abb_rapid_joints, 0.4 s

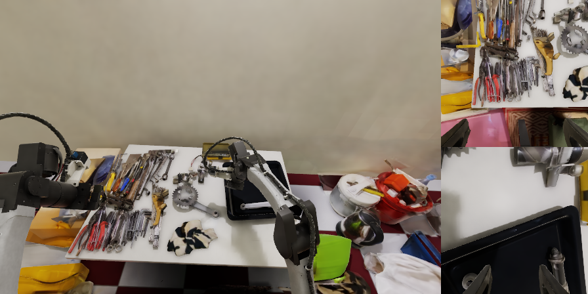R joints 22 128 115 -53 -4 -59, 488 -88 113, 35 22 -91, 93 -16 32, 47. L joints 12 76 99 -85 6 12, 271 341 312, 47 0 -88, -1 -100 0, 93. Camera -42 -30 858, 70 -1 -71, 2 -100 4
T_ROB_R: MoveAbsJ [22.3,127.7,115.0,-53.2,-3.8,-59.5], vmax, fine, tool0;
T_ROB_R: g_MoveTo 47.3;
T_ROB_L: MoveAbsJ [12.2,76.5,98.5,-84.7,5.9,11.6], vmax, fine, tool0;
T_ROB_L: g_MoveTo 93.2;

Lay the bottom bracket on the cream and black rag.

T_ROB_R: MoveAbsJ [16.0,134.3,124.4,-53.6,-2.9,-70.9], vmax, fine, tool0;
T_ROB_R: g_MoveTo 47.6;
